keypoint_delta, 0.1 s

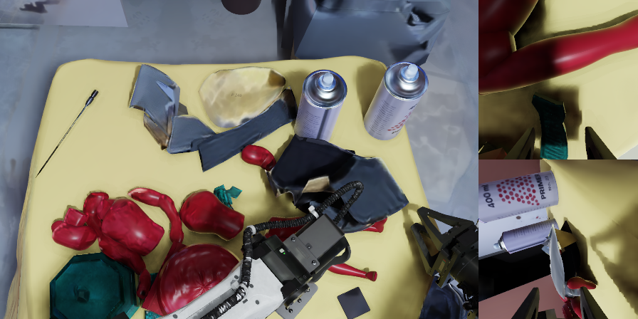R 290 894 244, -55 29 78, 0 94 -34, 41. L 60 926 151, 6 99 11, 75 3 -66, 49. Camera 953, 0 93 37, 100 0 0

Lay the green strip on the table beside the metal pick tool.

R500500500500504499500495502 L501518510497500510501498501
